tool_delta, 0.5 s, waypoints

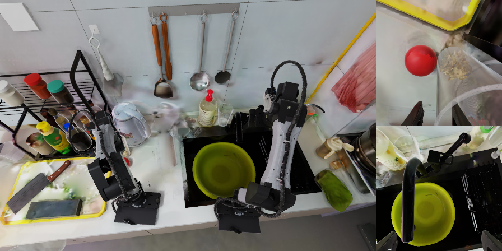R 302 629 444, 5 87 49, 100 0 -10, 93. L -325 835 415, -4 100 9, -44 -9 89, 33. Camera 957, 1 83 56, 100 -1 0

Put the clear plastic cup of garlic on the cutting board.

R500500500 L500500500500500500479
